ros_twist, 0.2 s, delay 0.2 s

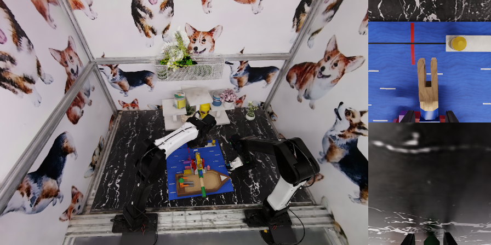R 260 -296 17, 3 -42 -91, 100 9 -1, 25. L 339 7 129, 29 2 -96, 11 -99 1, 30. Camera -145 74 863, 66 -1 -75, -3 -100 -2

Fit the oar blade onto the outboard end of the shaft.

right_twist: {linear: {x: 0.074, y: 0.012, z: 0.043}, angular: {x: 0.19, y: -0.16, z: -0.57}}
right_gripper: {position: 0.030}
left_twist: {linear: {x: 0.000, y: 0.000, z: 0.000}, angular: {x: 0.00, y: 0.00, z: 0.00}}
left_gripper: {position: 0.029}
